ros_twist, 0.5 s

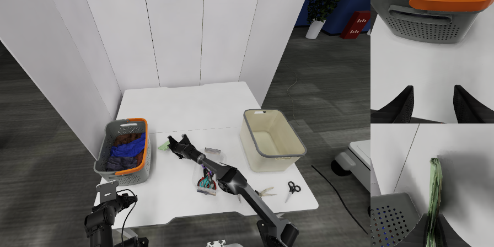R 536 147 66, 62 52 -59, -45 -38 -80, 6. L 172 347 216, 56 11 -82, 18 -98 0, 41. Camera -94 70 936, 69 -3 -73, -7 -100 -3

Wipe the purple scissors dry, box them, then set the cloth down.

right_twist: {linear: {x: -0.004, y: -0.004, z: -0.024}, angular: {x: 0.01, y: 0.01, z: 0.00}}
right_gripper: {position: 0.047}
left_twist: {linear: {x: 0.000, y: 0.000, z: 0.000}, angular: {x: 0.00, y: 0.00, z: 0.00}}
left_gripper: {position: 0.041}
